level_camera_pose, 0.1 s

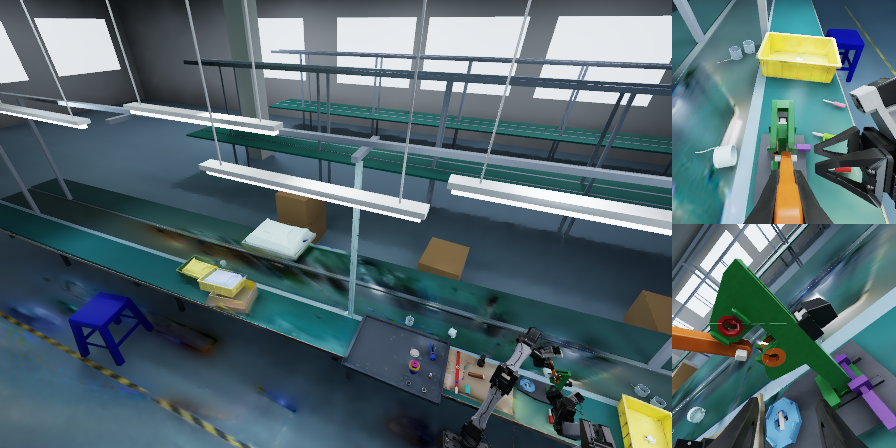R 1147 1616 908, 45 22 87, 60 64 -48, 47. L 1127 1515 982, 79 51 -34, -38 -2 -92, 12. Camera 1754, 0 54 84, 100 0 0
R787904477545522587560564452047 L782879496579551466462498408012

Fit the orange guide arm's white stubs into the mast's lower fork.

R787904477545522587560564453048 L783881496579551466462498408000
